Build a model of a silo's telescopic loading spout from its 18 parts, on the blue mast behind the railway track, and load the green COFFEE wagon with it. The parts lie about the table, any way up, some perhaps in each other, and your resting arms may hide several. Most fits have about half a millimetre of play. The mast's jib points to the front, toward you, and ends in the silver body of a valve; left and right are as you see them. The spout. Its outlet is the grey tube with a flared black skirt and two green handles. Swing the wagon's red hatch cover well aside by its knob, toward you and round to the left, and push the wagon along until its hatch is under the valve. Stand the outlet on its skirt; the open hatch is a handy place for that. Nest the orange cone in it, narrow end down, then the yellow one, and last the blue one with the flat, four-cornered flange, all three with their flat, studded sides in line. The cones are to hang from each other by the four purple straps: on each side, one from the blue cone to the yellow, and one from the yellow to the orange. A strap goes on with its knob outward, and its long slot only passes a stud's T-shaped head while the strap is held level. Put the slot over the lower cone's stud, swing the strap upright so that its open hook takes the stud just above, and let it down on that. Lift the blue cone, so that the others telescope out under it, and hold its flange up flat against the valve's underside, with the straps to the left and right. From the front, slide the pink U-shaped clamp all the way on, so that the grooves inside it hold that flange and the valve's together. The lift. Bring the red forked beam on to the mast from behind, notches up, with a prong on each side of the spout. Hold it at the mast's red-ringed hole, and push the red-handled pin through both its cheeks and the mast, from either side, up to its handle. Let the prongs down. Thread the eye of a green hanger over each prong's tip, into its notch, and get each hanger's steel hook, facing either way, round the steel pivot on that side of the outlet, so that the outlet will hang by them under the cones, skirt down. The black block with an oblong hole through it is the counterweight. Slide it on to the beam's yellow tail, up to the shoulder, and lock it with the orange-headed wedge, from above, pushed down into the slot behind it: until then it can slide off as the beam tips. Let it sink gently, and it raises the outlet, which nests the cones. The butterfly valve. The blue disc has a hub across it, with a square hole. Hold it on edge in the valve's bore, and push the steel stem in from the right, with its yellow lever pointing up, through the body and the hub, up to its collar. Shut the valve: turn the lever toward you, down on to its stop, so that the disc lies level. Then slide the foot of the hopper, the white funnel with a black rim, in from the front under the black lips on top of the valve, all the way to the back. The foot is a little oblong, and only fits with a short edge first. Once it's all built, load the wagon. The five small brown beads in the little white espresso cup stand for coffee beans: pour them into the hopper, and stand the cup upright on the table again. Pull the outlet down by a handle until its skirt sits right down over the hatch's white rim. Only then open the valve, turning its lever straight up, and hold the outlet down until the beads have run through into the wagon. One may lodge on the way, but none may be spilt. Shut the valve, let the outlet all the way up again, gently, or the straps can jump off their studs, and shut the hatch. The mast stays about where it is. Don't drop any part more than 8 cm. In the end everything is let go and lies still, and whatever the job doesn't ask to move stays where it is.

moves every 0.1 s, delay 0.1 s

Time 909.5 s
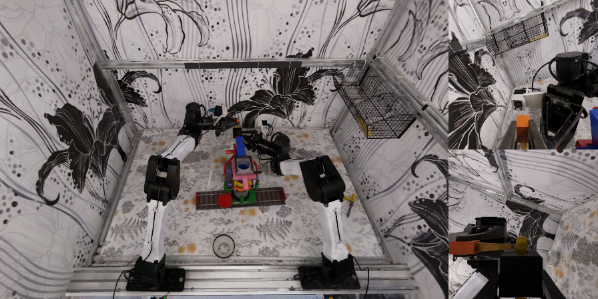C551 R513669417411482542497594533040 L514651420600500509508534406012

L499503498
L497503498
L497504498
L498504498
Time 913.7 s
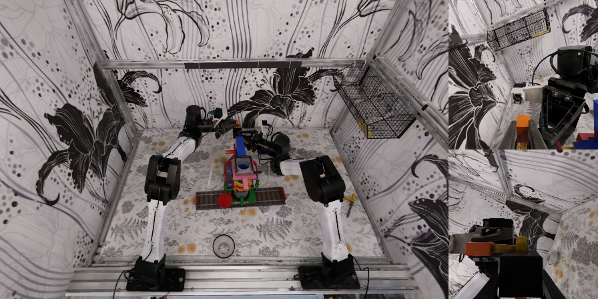C551 R513669417411482542497594533040 L514655421599501511510532406012

L499504501502502500490
L499503500
L500503500
L500502500
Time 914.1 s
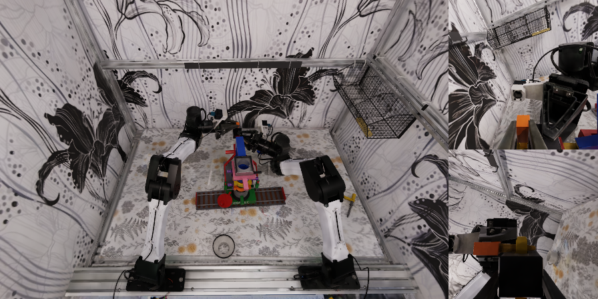C551 R513669417411482542497594533040 L514657422599501511510532406012

L500502500
L500501499
L500500499502503500490
L499501499502502500490
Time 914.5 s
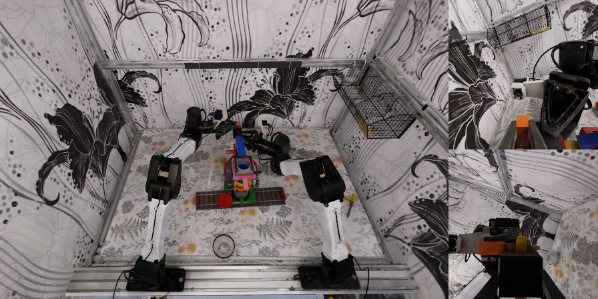C551 R513669417411482542497594533040 L514658422599501511510532406012

L499502500
L500503500
L499504500
L499504500
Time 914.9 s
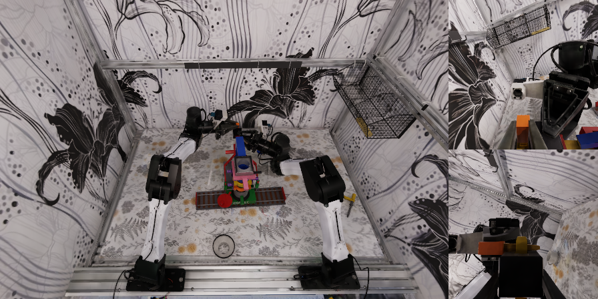C551 R513669417411482542497594533040 L514658422599501510510533406012

L499504500
L500504500
L499504501
L499504501
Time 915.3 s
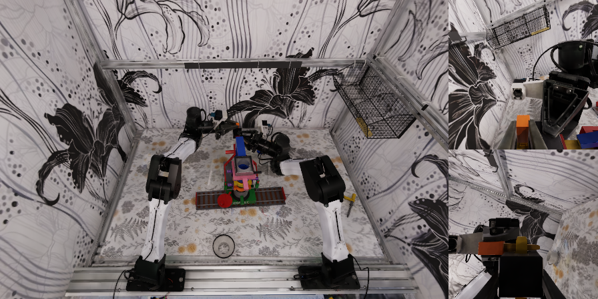C551 R513669417411482542497594533040 L514658422599501510509534406012

L500504500
L500504501
L500504501
L500504501
L500504501
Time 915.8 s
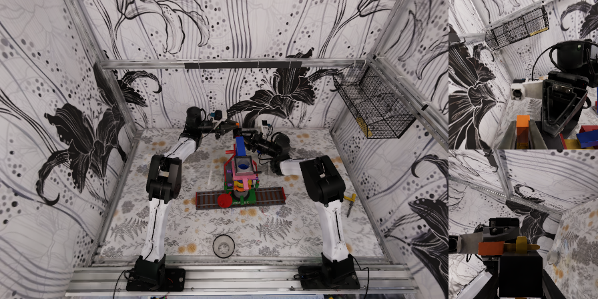C551 R513669417411483542497594533040 L514658422600500509508534406012

L500504501
L500504501
L500504501
L500504501
L500504501
L500503501499500500514
L500503501499500500514
L500503500499500500512
R499498499 L500498499
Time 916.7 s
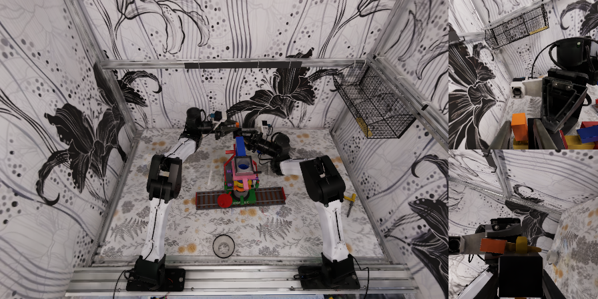C551 R513669417411483543498595532040 L513659422600500509508535407025

R499498499 L501498499
R499498499 L501498499
R499498499 L494498499
R499498499 L488498498
R499499499500499501490 L478498497
R499500500499499501490 L470498497
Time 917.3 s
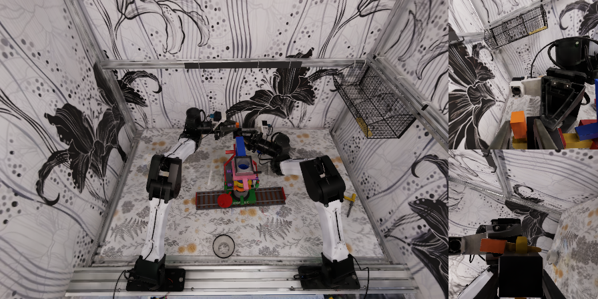C551 R513669417411483543498595532040 L512660422600500508507535407025

L474494497
R499499499499499500490 L476490497
L480482495
R499502501497500500490 L483473494506501499500
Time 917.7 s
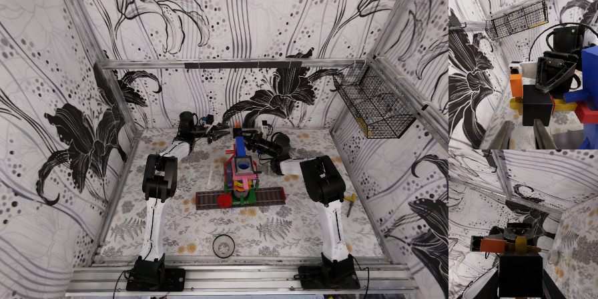C551 R513669417411483542497595532040 L504666423600502509508528404025

R499503501497500500490 L483469494508501499500
R499503501496500500490 L484466494509500499500
R499503501497500500490 L489466494509500498500
R499504501495500500490 L493464493510501498500
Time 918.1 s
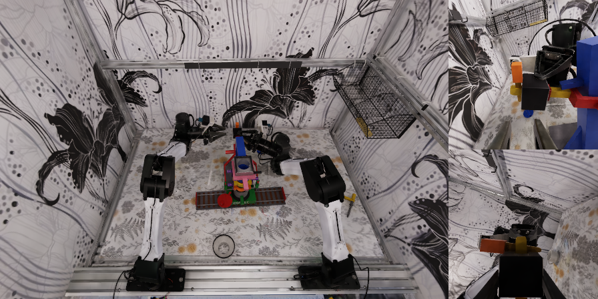C551 R513669417411483542497595532040 L500669423600503509508525403025

R499505501494500500490 L496460493511501498500
R499505501493500500490 L497460493512501498500
R499506502492500500490 L497460494512500498500
R499507502492500500490 L497461494512500498500
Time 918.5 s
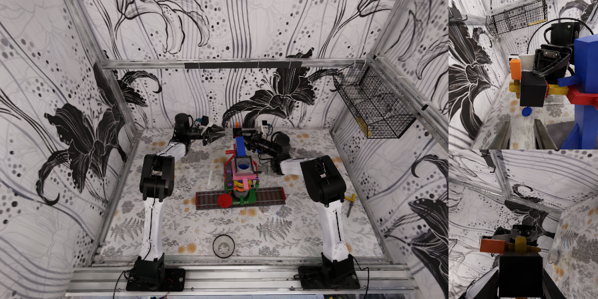C551 R513669417411484542498595530040 L500669422600503509508524403025

R499508502491500500490 L497462495511500499500
R499509502490500500490 L497467495509500499500
R499510502488500500490 L498477497507500499500
R499510502487500500490 L500490499504500500500
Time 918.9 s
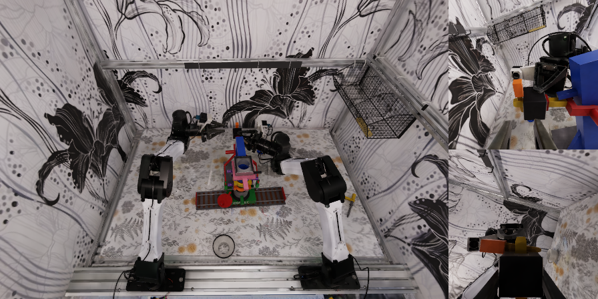C551 R513669417411486543498596529040 L499660421600501508508532406025

R499511502486500500490 L501502502
R499511502486500500490 L501505503
R499511502486500500490 L501504502
R499510502487500501490 L501504502
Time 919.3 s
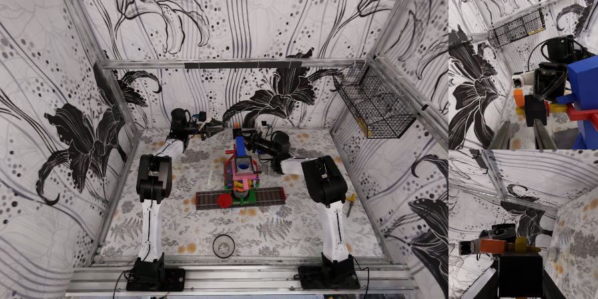C551 R513670417411489544499597524040 L499658420600501508508534406025

R499509502489500501490 L501503502
R499508501490500501490 L500503502
R499508501491500501490 L500503501
R499508501491500501490 L500505501
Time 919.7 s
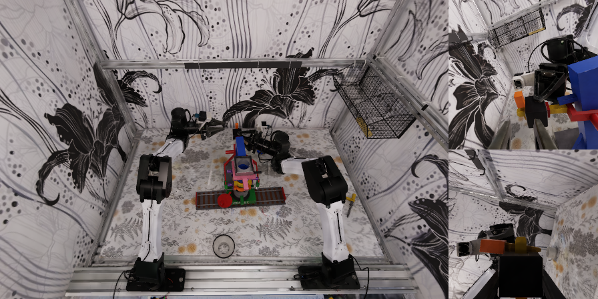C551 R513671417411490544499598522040 L499658421600501508508534406025

R499508501491500501490 L500505501
R499508501491500501490 L500505501
R499508501491500501490 L500505501
R499508501491500501490 L501505501
R500508501491500501490 L500505501
R499508501491500501490 L500504501
R499508501491500501490 L500504501
R499508501491500501490 L500503500
R499508501491500501490
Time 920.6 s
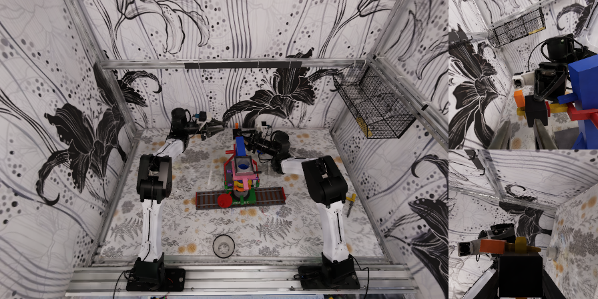C551 R513671417411490544499598522040 L499658421600501508508534406025

R499508501491500501490
R499508501491500501490
R499509502489500501490
R499511502486500501490
R499512502484500500490
R499513502483500500490
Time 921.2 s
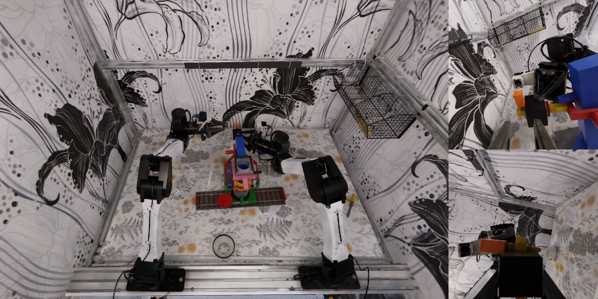C551 R513671418411491544499598519040 L499659421600501508508534406025

R499513501483500500490
R499513501483500500490
R499513501483500500490
R499513501483500500490
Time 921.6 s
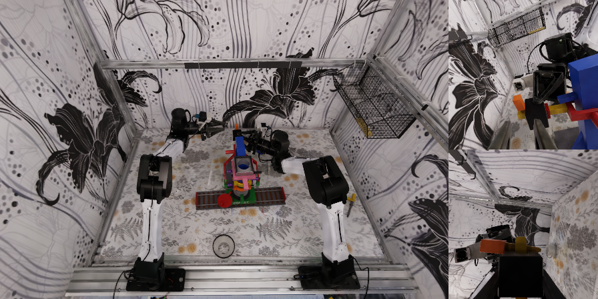C551 R513673418411495545500599511040 L499659421600501508508534406025

R499513500483500500490
R499513500484499500490
R499513500483499500490
R499513500483499500490
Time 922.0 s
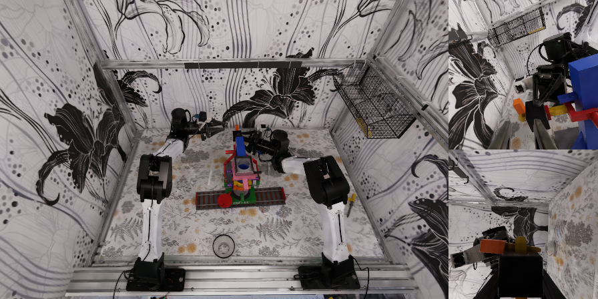C551 R513674418411499546500600504040 L499659421600501508508534406025

R499513500483499500490
R499513499483499500490
R499513499483499500490
R499513499483499500490
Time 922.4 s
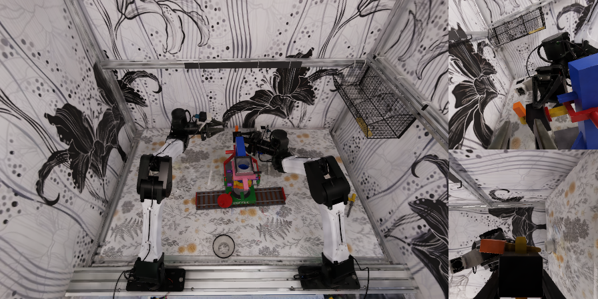C551 R513676418411502546501600496040 L499659421600501508508534406025

R499513499483499500490
R499513498483499500490
R499512498484499500490
R499512498484499499490
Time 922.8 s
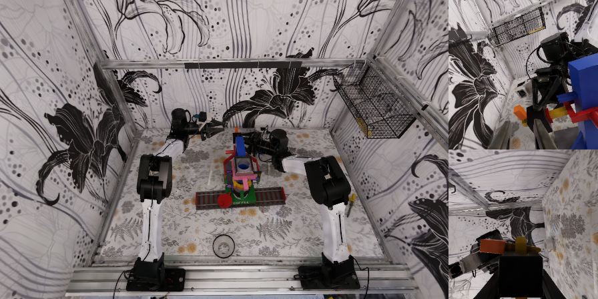C551 R513677418411506546501599489040 L499659421600501508508534406025

R499511498485499499490
R499511498485499500490
R499511498486499500490
R499511498486499500490
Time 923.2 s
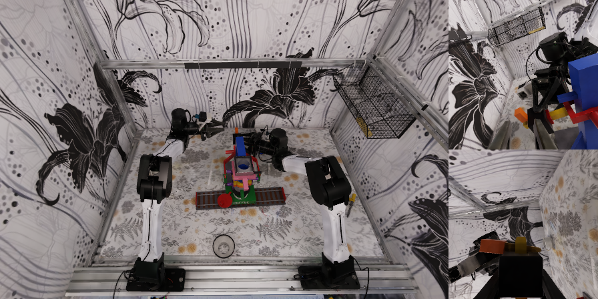C551 R513678418411509545501599483040 L499659421600501508508534406025

R499510498486499500490
R498510497486499500490
R499510497486499500490
R499510497486499500490
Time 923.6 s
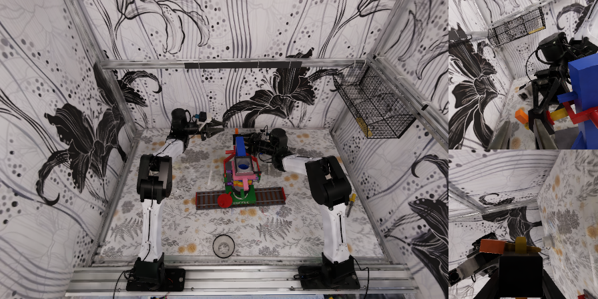C551 R513679417411511545501598479040 L499659421600501508508534406025

R499509497487499500490
R499508498488499500490
R499508498489499500490
R499507498490499500490
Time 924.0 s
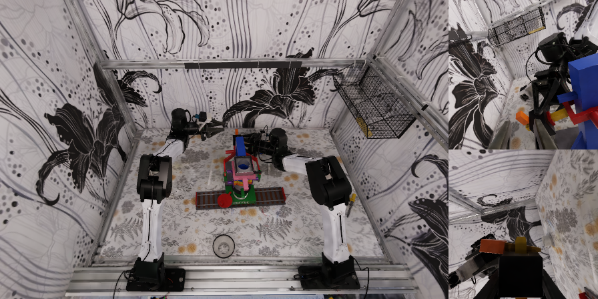C551 R513680417411512545501597476040 L499659421600501508508534406025

R498507498491499500490
R498507498491499500490
R498507498491499500490
R498507498491499500490
R498507498491499500490
R499507498491499500490
R498507498491499500490
R499507498491499500490
R498507498491499500490
R499504499494499500522
R499501500497500500522
R504501497497500500521
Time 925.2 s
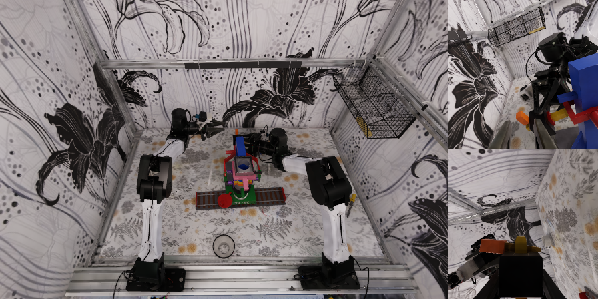C551 R513678416410511543501597476050 L499659421600501508508534406025

R514513504494505498500
R523525506491508496500
R529533507488509496500
R529531508488509496500
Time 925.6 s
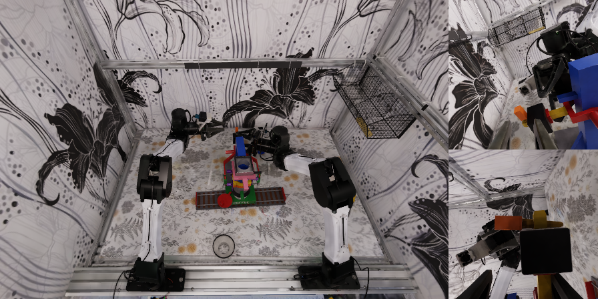C551 R512672411407506536500598482062 L499659421600501508508534406025

R530529511489510496500
R531529514489512496500
R532529516489513496500
R532529518489513496500
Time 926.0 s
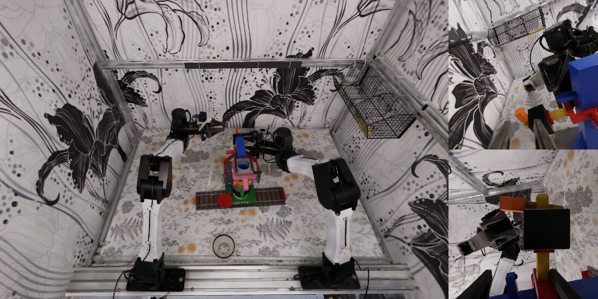C551 R514671407406506533500598482062 L499659421600501508508534406025

R532529519489514496500
R533529520490514496500
R532529521490515496500
R530530523490515496500
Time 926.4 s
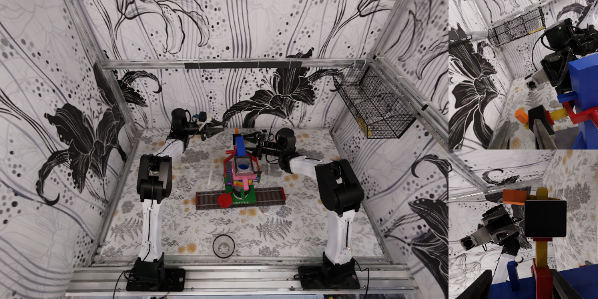C551 R516671405405506532500598481062 L499659421600501508508534406025

R527530524490515495500
R526530525490515495500
R526530525490516495500
R526530525490516495500
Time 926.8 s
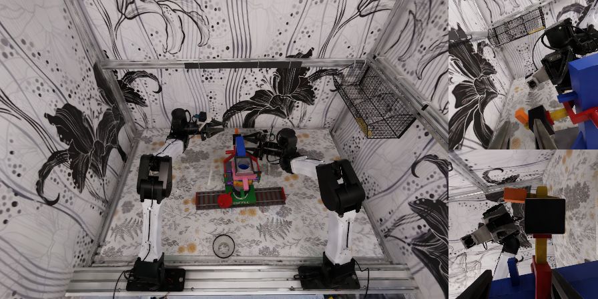C551 R517671405405506531500598481062 L499659421600501508508534406025

R524529524490515496500
R518528521491514496500
R506528513491510496500
R497528505490506496500
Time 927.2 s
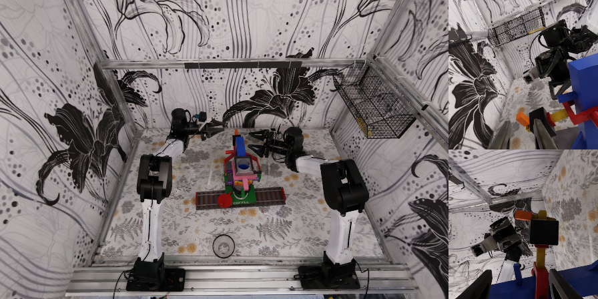C551 R525671411409507541499598481062 L499659421600501508508534406025

R494526501491503497500
R494523500493501498500
R497517500495500499500
R500513501497500499500
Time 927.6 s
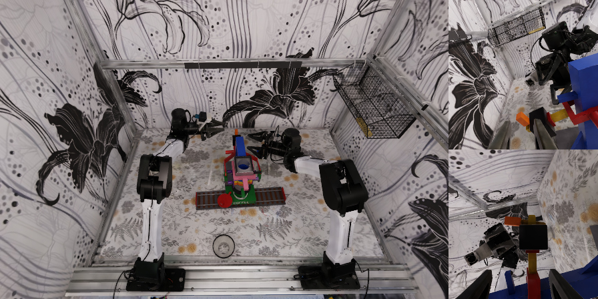C551 R524675411411512543501597475062 L499659421600501508508534406025

R500510501
R500505500
hold
hold
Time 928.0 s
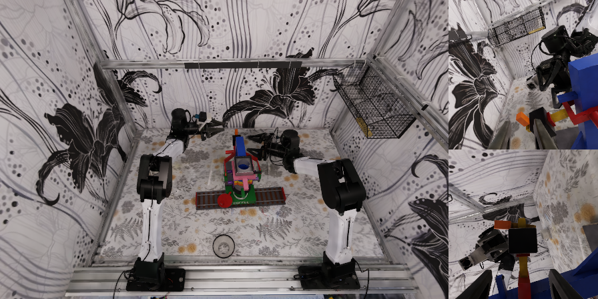C551 R524678411411514543501596472062 L499659421600501508508534406025

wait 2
R503510504504501493500
R505520507507501485500
R509527510510502479500
R511529512512502476500
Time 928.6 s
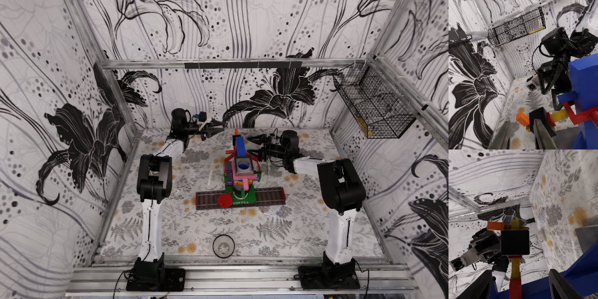C551 R524682411412519544508597475062 L499659421600501508508534406025

R514524514514501475500
R516520516515500474500
R518517517516499474500
R519516517516499474500
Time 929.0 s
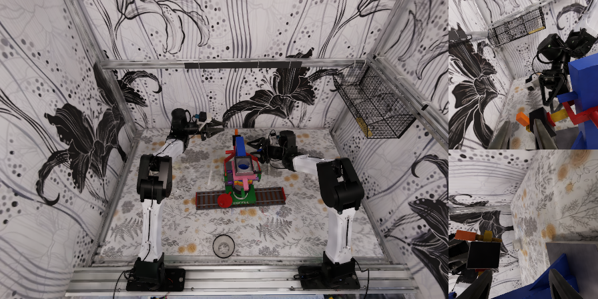C551 R527691414418534547531594486062 L499659421600501508508534406025

R521516517516498474500
R522515517515498474500
R522513516515497473500
R522511516515497473500
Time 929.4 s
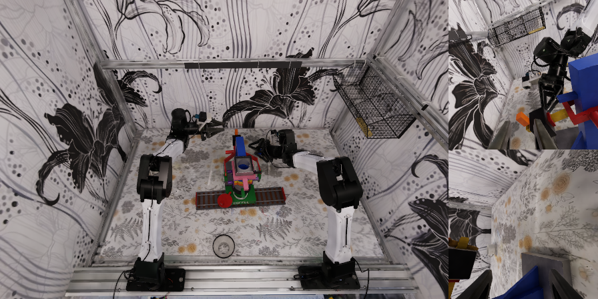C551 R532697418427546550554584501062 L499659421600501508508534406025

R521509515514496473500
R522509515513495473500
R522508514512495473500
R522508513512494473500
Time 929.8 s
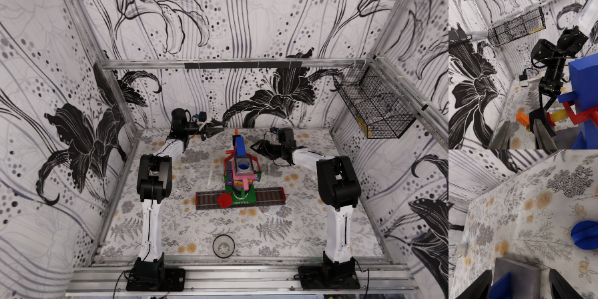C551 R537701421437557553573567514062 L499659421600501508508534406025

R521508512511493473495
R521507512510493473495
R520507511509492473500
R520506510508492473500
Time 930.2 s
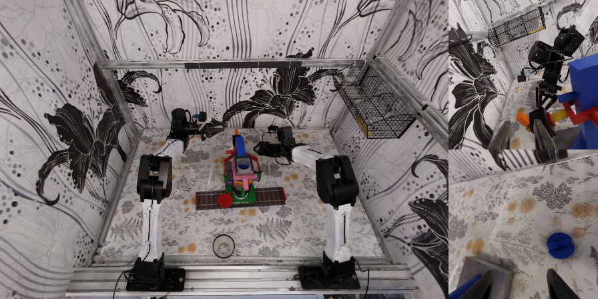C551 R542704424449566555586545526058 L499659421600501508508534406025

R518507510507491473500
R517508509506491474500
R513505507504493480500
R509505505502494484500
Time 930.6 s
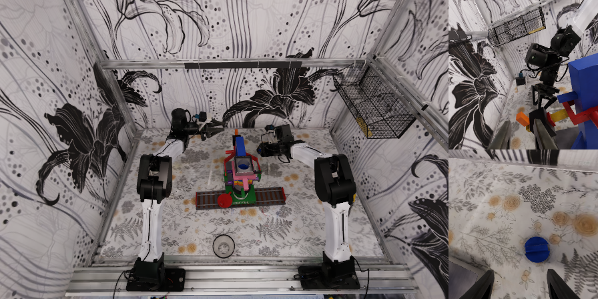C551 R547708426461573556591520537058 L499659421600501508508534406025

R506503505502495488500
R503503507502495489500
R502503506502496490500
R501503507501496491500
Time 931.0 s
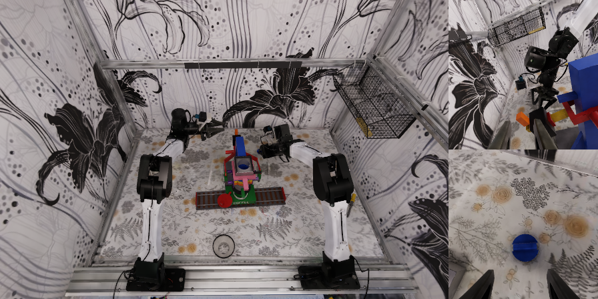C551 R550710428468577555591508542058 L499659421600501508508534406025

R500501506501496492500
R500498505501497495500
R499496503501499497500
R498495502
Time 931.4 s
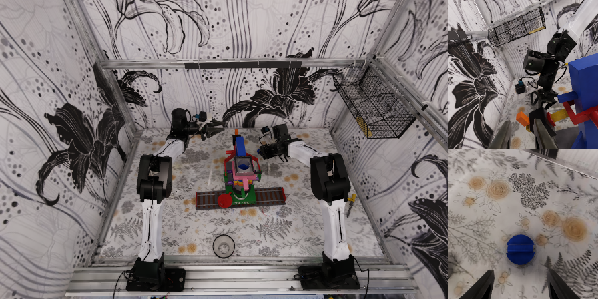C551 R551713429471579555589501545058 L499659421600501508508534406025

R498494502
R497494502
R497494502
R498495502
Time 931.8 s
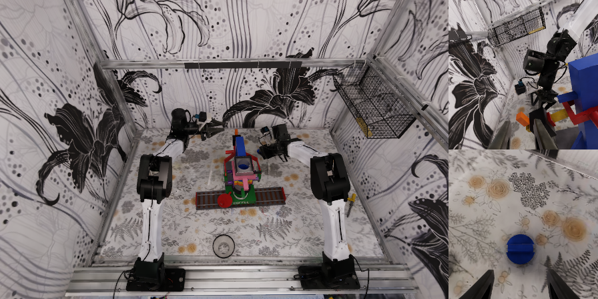C551 R551712429472579555589500546058 L499659421600501508508534406025

R499498501
hold
hold
hold
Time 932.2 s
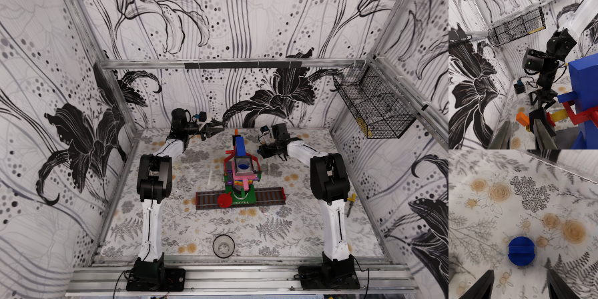C551 R550711429472579555589500546058 L499659421600501508508534406025

hold
R498507505501500501500
R497513508
R496516511502500501500
R496515511503500501500
R496507509504500501500
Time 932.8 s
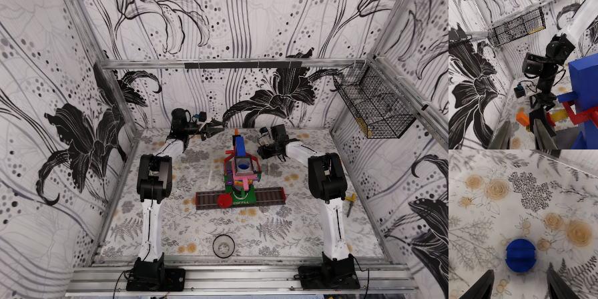C551 R550716430472579554589500546058 L499659421600501508508534406025

R496501510504500501500
R495499510504500501500
R495502510503500501500
R496505509
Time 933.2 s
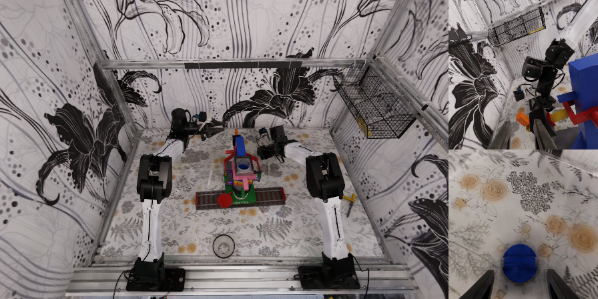C551 R549718432472578556589500546058 L499659421600501508508534406025

R496507508
R496505507
R497502505
R498500504
